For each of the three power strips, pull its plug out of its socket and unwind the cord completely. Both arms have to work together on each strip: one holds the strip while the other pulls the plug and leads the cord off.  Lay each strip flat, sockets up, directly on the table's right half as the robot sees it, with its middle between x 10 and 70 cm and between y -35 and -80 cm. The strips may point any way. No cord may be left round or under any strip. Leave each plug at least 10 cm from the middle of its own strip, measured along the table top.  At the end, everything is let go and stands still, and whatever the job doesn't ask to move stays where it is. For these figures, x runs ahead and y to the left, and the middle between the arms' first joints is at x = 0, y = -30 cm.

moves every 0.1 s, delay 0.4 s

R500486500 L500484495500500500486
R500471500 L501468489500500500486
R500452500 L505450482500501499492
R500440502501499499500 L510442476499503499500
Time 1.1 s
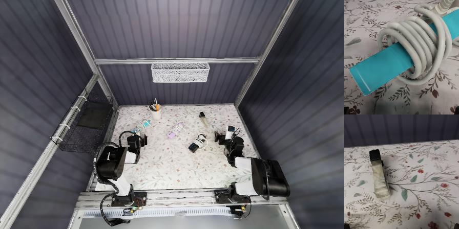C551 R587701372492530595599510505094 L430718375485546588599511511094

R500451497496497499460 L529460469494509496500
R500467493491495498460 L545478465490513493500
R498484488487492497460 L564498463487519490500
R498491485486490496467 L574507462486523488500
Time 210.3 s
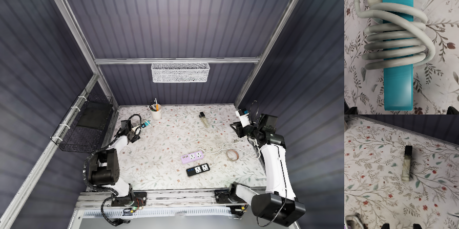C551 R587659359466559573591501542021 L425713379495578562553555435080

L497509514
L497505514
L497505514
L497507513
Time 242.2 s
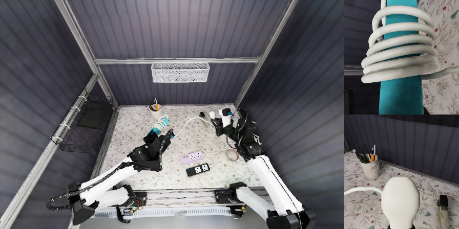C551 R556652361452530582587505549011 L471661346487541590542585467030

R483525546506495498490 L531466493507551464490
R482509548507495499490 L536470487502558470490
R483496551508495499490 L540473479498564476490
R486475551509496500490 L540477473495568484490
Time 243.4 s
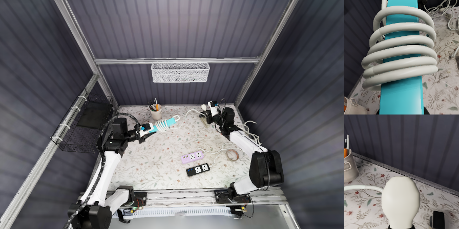C551 R554667396452530582587501550010 L475654348582535545530541414030

R487414495510497508490 L498515482517510537490
R474428495510495509490 L493518492519501540490
R464435496510493510490 L489515498522495542490
R460447494508492509490 L485510503522488540490
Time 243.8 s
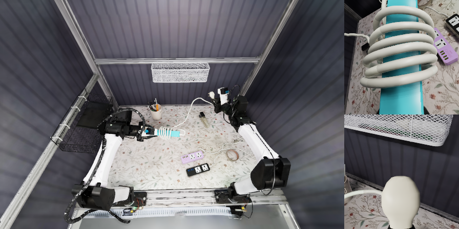C551 R561639398454520586588500547010 L478655340580556521488549414030

R464456494507492508490 L482509509521482538490
R478468487505496507490 L480510513517475533490
R488473480505498506490 L479509516514471529490
R505481473503502504490 L480505516512467521490
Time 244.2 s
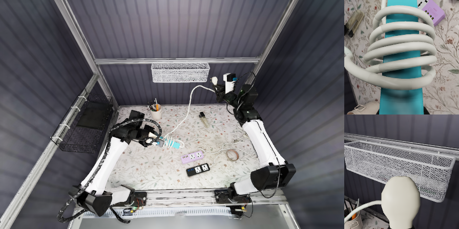C551 R555612395448502585585500552010 L479663336552580530461553425030

R518483464504505503490 L482504515511464515490
R534491464502508501490 L485497513513462506490
R545501470500510500490 L487490512516460498490
R556518481496512498490 L488483512521460489490
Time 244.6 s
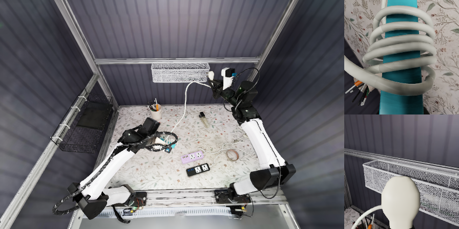C551 R548603390443494582582502557010 L477667338516585550455551427030

R558534487491512496490 L490479512525461484490
R559550493487512495490 L492476512531464477490
R558558496484511494490 L493475512535466473490
R551569499482509493490 L493473510538472468490
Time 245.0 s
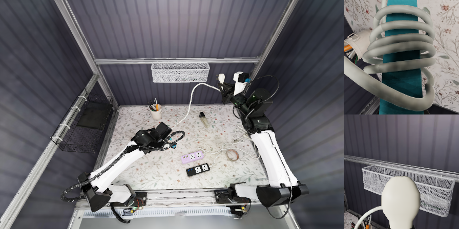C551 R559599378450490586586501550010 L474669342489580560475556421030

R545576502481507493490 L494465510542477464490
R531588506480504492490 L497463510542485460490
R520595508480502492490 L501461509540492458490
R506597514484499493490 L506462508534503456490
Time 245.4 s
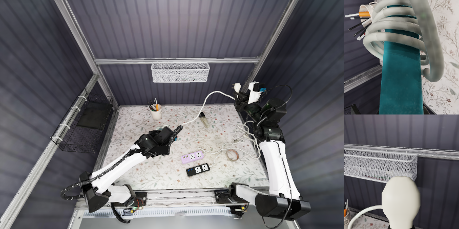C551 R581612375465501594594503535011 L473665345480565573510576436030

R499598521487497494490 L511462507530511455490
R492589532492497494490 L516463505523523455490
R487577540496496494490 L519463503518532457490
R488541531501497494490 L521465502514529468490
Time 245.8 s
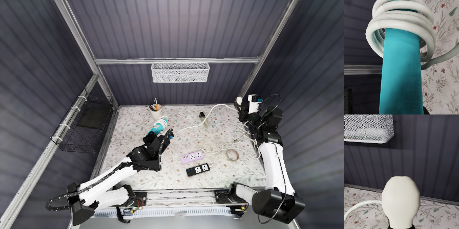C551 R592639376473521594596505526010 L470661345487543590542584466030

R494512520505498495490 L525468499512523479490
R500493510507500495490 L527472498509517488490
R500492507506499496490 L520479498507511492490
R499497504503499497490 L513482498506507494490
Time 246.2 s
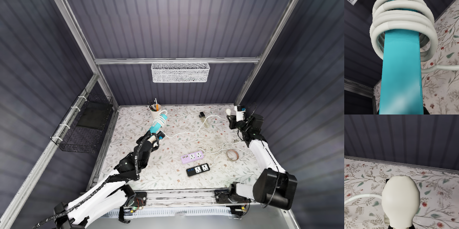C551 R590670383471537588596508529010 L468658346511527596568568472030

R498500503 L510482499506506494490
R498502502 L508484500505504495490
R498503502 L505487500505503496490
R498503502 L502491500503501498490
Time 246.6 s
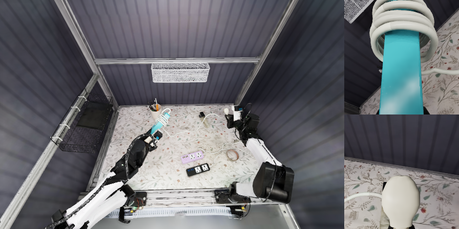C551 R590670387471533590596504529010 L471655346525522594571562467030

R499503502 L500494500
R499503501 L499498500
L498498500
L499499500
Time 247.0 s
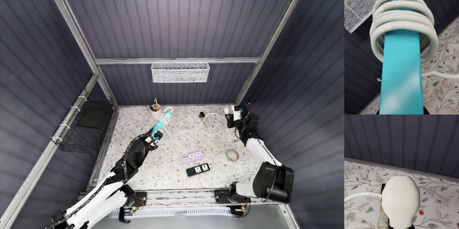C551 R589670387472532590596501529010 L474652346531517594572561465030

L499499500
hold
hold
R495512513499499500491 L502498497499514493490
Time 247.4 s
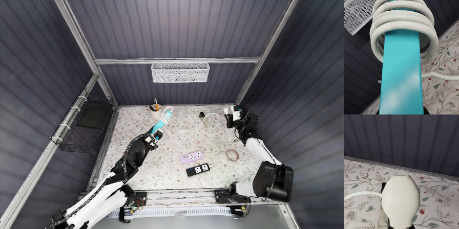C551 R589671387471533590595501530010 L474651346531516594572561466030

R490524526498498500491 L505497494497529486490
R492522530 L508497489494542484490
R500510526501501500491 L519501482490553485490
R514479516505504500491 L531506475486560493490
R523459511507506499491 L533506471485563498490
R529442507507506500491 L529501468487560506490
R535435502504508501491 L522506464489555512490
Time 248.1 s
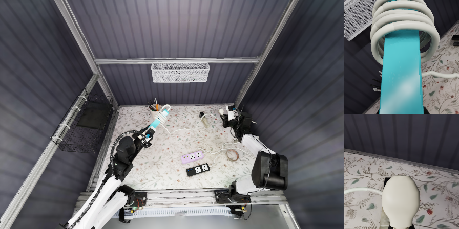C551 R586681393468538587594504533010 L469649347547513587571553453030

R534423497504507502491 L516510461493546519490
R531415493505506503491 L510517461494538523490
R524409490508505505491 L505526462496528528490
R518410489510504507491 L502530465499521532490
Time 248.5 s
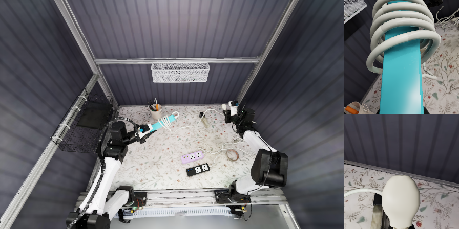C551 R591670399473533590596501529010 L475649347582524552538545419030

R505413489513501508491 L498534469504513538490
R495415490515499508491 L493536477508505543490
R483420491516496508491 L488537486510497546490
R475423492516494508491 L482535492513490548490
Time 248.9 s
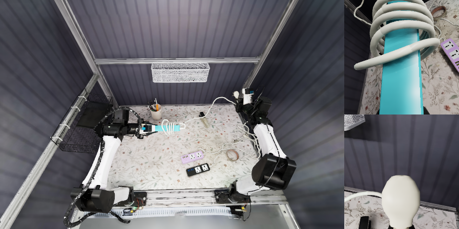C551 R602642400479523595598498522010 L479649343586545526497555417030

R468431494515493508491 L477530497513483546490
R467438496515493508491 L472528503513478544490
R475452499512494507491 L470527507509471538490
R483463501509496506491 L468526509507467534490
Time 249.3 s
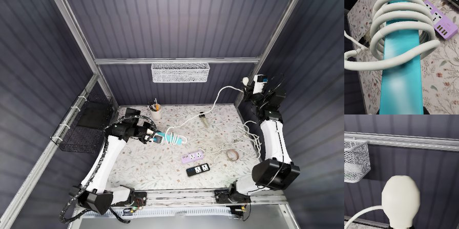C551 R601616399478505597598499522010 L482657338564571529466560427030

R498477502506500505491 L469522509505462526490
R508485500503502504491 L471520508504460520490
R525499498500506503491 L472513506506458511490
R537509496498508501491 L473505505509457504490
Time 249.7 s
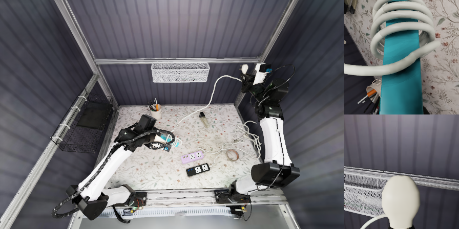C551 R589597398469489595595500531010 L480662339530582549454558433030

R553526494493511500491 L475497505515457496490
R561541491490512499491 L477493506519458491490
R561553489486512498490 L479489506525461485490
R558558486484512497490 L481488507529463480490
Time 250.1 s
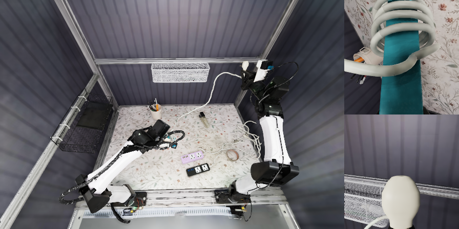C551 R590593398470486594595501531010 L478666342501580560469557424030

R546566487481510496491 L482483506532470476490
R537575488478509496491 L484474506535475473490
R513586486472508496491 L488467506529486474490
R495594483467508497491 L493464506523496476490
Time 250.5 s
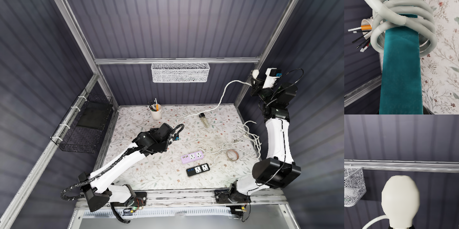C551 R611609398484498599599504516010 L476663345487568572505573432030

R477601478461508497491 L499464506514506481490
R461603474458508498491 L503468505507514485490
R458602471458508498491 L507473504502520489490
R463603468459510497491 L512476502499524491490
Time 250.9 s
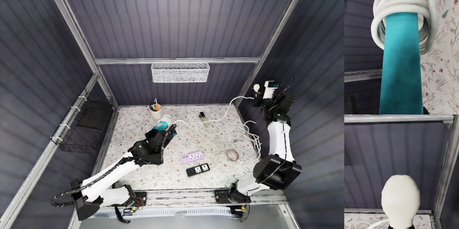C551 R622634397494523597600505505010 L474656346490549586536583457030

R479598471468510497491 L515475500498525491490
R491598477475510498491 L517472498499525490490
R501595484483508500491 L516473496499524490490
R506584492492507500491 L515476495499523491490
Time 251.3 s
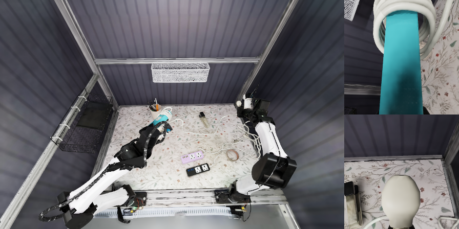C551 R608666393497559581600504500010 L473645348507541591546579460030

R507565499499505499491 L513480494499520492490
R506552504504504499491 L512484494499518494490
R506538508505503499491 L511490494498515496490
R506533507505503500491 L509494495498512497490
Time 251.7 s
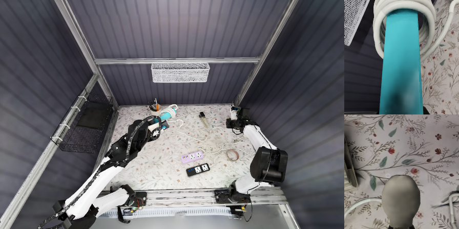C551 R601697385502579561600501496010 L476638349530541586544574450030

R505528504503503500491 L508497496497509498490
R504525501502503500491 L506499498497507498490
R503517499 L504501499497505499490
R504511498 L502502500497503500490
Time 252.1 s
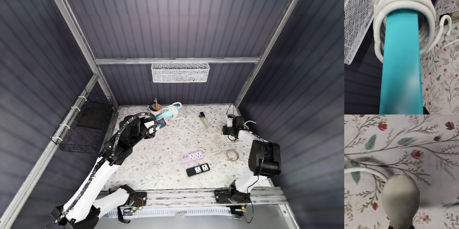C551 R602715385503580560600500494010 L478631348545537582541572445030

R503507496 L502503500497502500490
R503507495 L501503500
R502508494498502501491 L500503500
R502509493498502502491 L500503500
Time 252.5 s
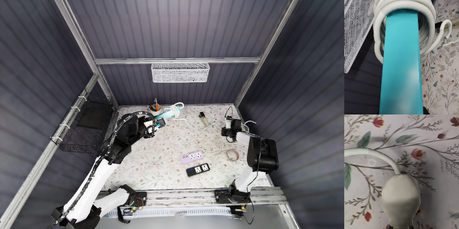C551 R602721387504578562600500494010 L480630347550536578539571442030

R501508493498502501491 L500503500
R500507494 L500502500
R500504497
R501502499
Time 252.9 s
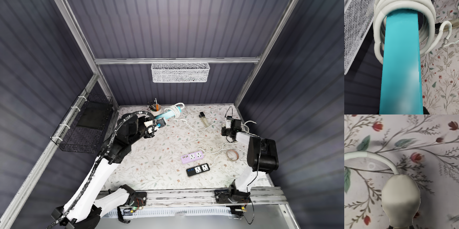C551 R602720387505577564600500493010 L480630347551537578539571441030

hold
R501500500499500500536
R501500500499500500536
R500500500499500500526
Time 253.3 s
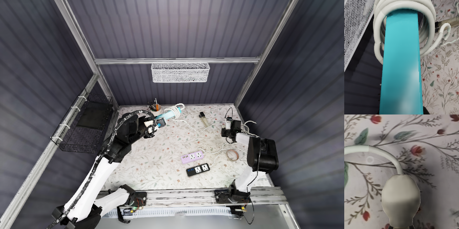C551 R602722386505578562600500492010 L480631347551539577538570439030

hold
hold
hold
R500498501
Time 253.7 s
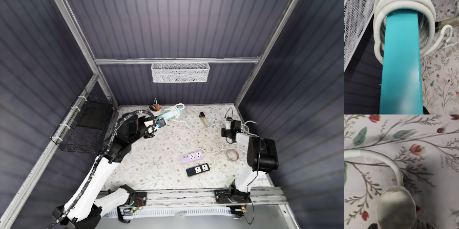C551 R602722386505578562600500492044 L480631347551539577538570439030

R499484491
R497471479502499500500
R490454465505497501536
R483442455508496501535
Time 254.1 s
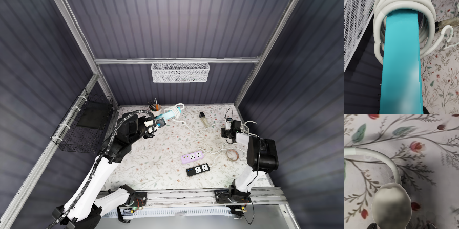C551 R602723385505579561600500492044 L480631347551539577538570439030

R465446449514490503518
R448457446517485505500
R431469445520480507500
R423469450525477508500
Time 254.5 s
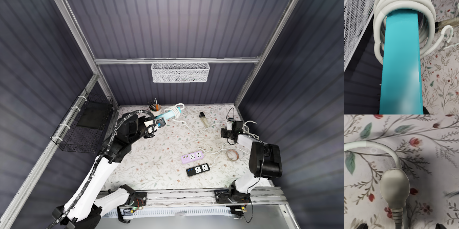C551 R601715379505578563600500492070 L480631347551539577538570439030

R422464455529477509500
R424460457532478509500
R425458458532479510500
R429459458532481510500
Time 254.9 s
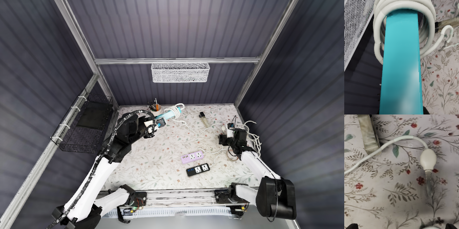C551 R586701361493566575600504506079 L480631347551539577538569439030

R432462465531484511500
R434463471530486513500
R438466487528489516500
R442464499527491519500
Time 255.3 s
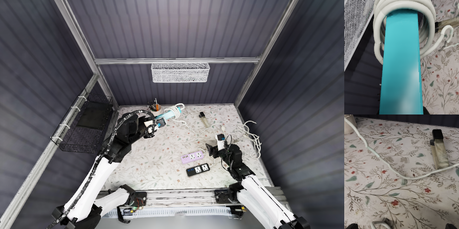C551 R558691344463540584593505538079 L480631347551539577538569439030

R450459507526492521500
R453448506528491525500
R468440501525492524500
R483438499522495522500
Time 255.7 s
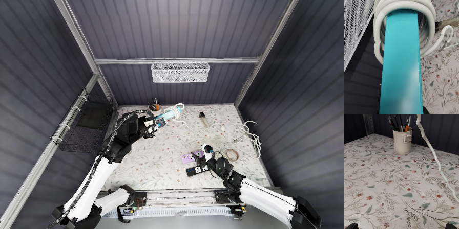C551 R532688333440520578580501561079 L480631347551539577538569439030

R496442496518497518500
R499460494512498512500
R500475494508498507500
R500481495506498505500
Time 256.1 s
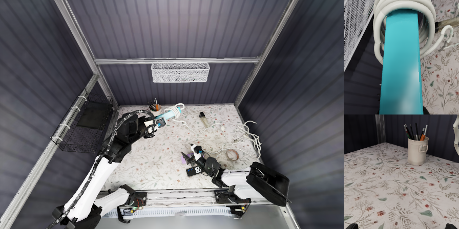C551 R519690337435507575575500566079 L480631347551539577538569439030

R500484496505499504500
R500489497503499503500
R500495498
hold
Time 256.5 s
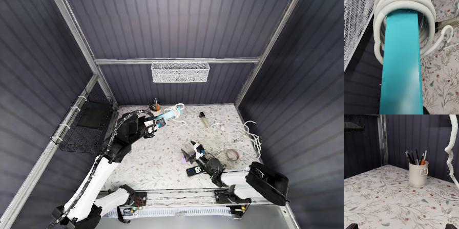C551 R519681336434494575575502566079 L480631347551539577538569439030

R500502500
R500503500
R500503500
R500503500
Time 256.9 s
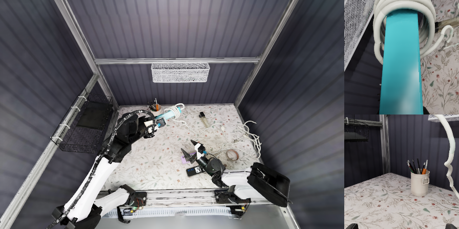C551 R519677336433488574574502567079 L480631347551539577538569439030

R500503500
R500503500
R500503500
R500503500
R500503500
R504495511
R507488521
R512477536500500499500
R512470543
R505475542499497498491
R497483537497495497491
R493491531496494497494
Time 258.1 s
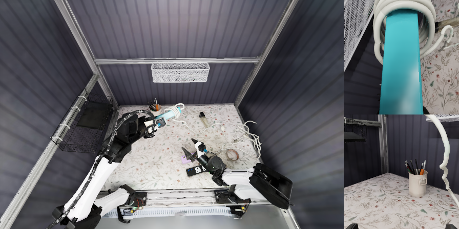C551 R520674339434488574575501566079 L480631347551539577538569439030

R486500529495495497500
R483505526495497497500
R481505523495498498500
R485502520496499499500
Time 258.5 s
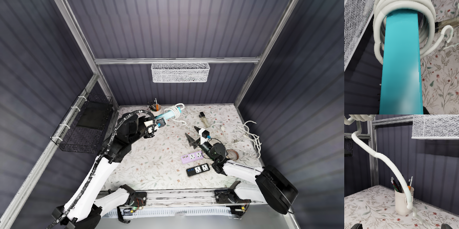C551 R524662353436484575576499565071 L480631347551539577538570439030

R488500517
R489501514
R490503511
R491503510
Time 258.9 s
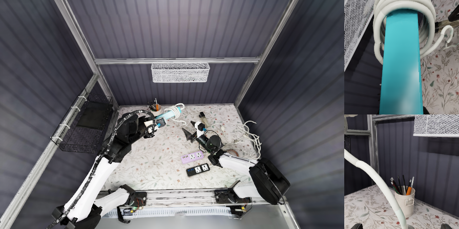C551 R519662362434487574574499567070 L480631347551538577539570439030

R492502510
R492502510
R492502510
R494503508
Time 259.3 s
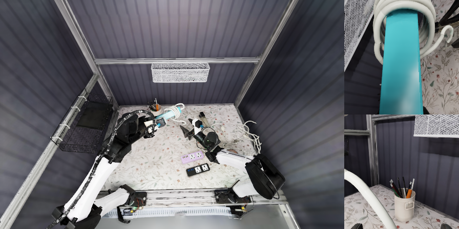C551 R516661365433488574574499567070 L480631347551538577539570439030

R496504507498500500460
R497504505498500500460
R498503505498500500460
R498502504498500501468
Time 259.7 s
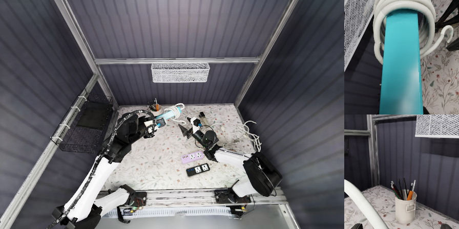C551 R514661367433488573574499567070 L480631347551538577539570439030

R498502504499500501478
R499502504499500500494
R499502502499500500494
R500500501499500500494
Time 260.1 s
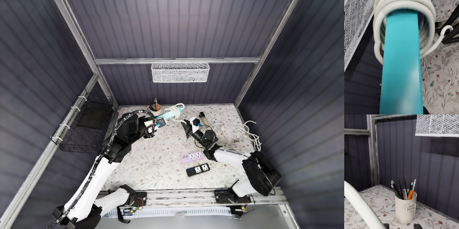C551 R514661367433488573574500568014 L480631347551538577539570439030

hold
hold
hold
hold
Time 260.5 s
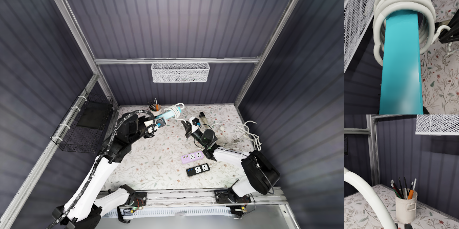C551 R513662368433489573574500568006 L480631347551538577539570440030

R504503502495500495494 L499514497497507494490
R506506504490499491494 L498526494493514487490
R510510505484498485494 L499543489489524480490
R515511506480497481494 L506550481486533474490
R515511507479496479494 L513546476485541475490
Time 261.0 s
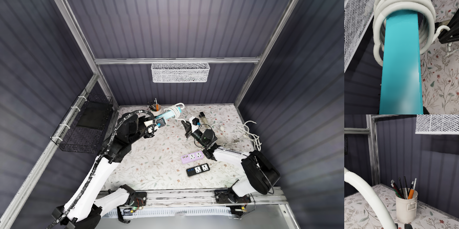C551 R513662368433490573574501568006 L480631348552538577539569439030

R513514507479496479494 L518540472486546477490
R509510508483496483494 L520523472490546490490
R506504509487496487494 L518516472493545502490
R502493511492497492494 L514508473498538514490
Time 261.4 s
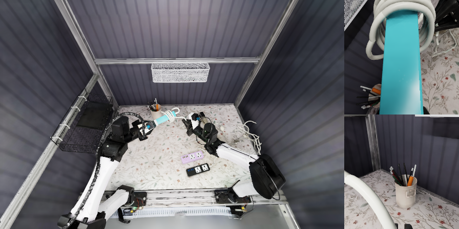C551 R515662372431508572573502569006 L473644349566536566542555428030

R500483513495497495494 L509504470502533521490
R499471508498498497494 L506510465505524526490
R500461505500498499494 L505516466506517531490
R501456498502499501494 L501521471507508534490
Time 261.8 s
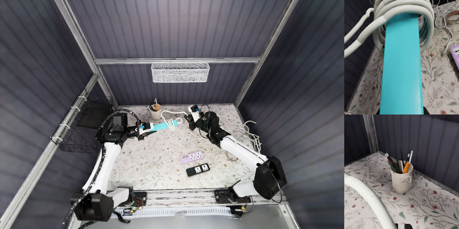C551 R517658377432526569571502570006 L475652349586538535516545412030

R502456493503499503494 L497521478509500535490
R503460486504500504494 L493518483511492534490
R503457480505500506494 L490513486514486533490
R504453475507501507494 L487513492513479530490
